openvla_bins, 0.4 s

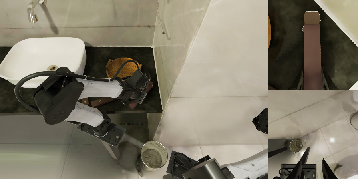R 403 105 456, 20 12 97, 91 34 -23, 35. L 34 31 792, 34 13 93, 79 50 -36, 32. Camera 705, 0 -56 -83

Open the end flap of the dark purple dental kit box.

128 128 128 128 128 128 96 128 128 128 128 128 128 71
